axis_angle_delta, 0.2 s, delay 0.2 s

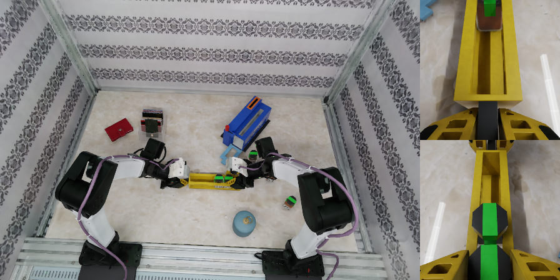R 273 -87 67, -1 79 -61, 100 3 2, 30. L 273 79 30, 1 -76 -65, -100 0 -2, 12. Camera -121 -27 954, 53 2 -85, 5 -100 1

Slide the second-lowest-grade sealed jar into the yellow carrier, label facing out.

right position: 0.1 0.0 0.2; rotation: -0.75 0.16 -0.64 2.6; gripper: 4.6
left position: 0.0 0.0 0.0; rotation: 0.24 -0.15 0.96 0.1; gripper: 0.0
